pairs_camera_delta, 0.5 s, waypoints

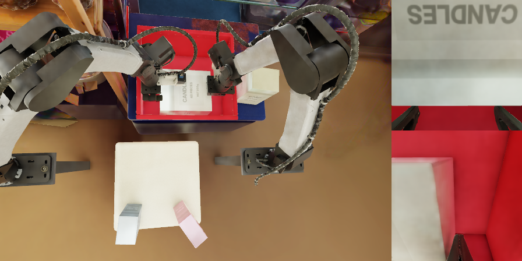R 69 -148 836, -23 15 96, 97 0 24, 2. L -141 -158 782, 6 13 99, 3 99 -13, 93. Camera 1257, 18 -14 -97

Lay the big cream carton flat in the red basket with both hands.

R: position x=+1 y=-3 z=+1 rotation rx=+0.6 ry=+0.6 rz=+0.4 grip=+1 | L: position x=-7 y=+7 z=+8 rotation rx=-0.6 ry=-1.4 rz=-0.4
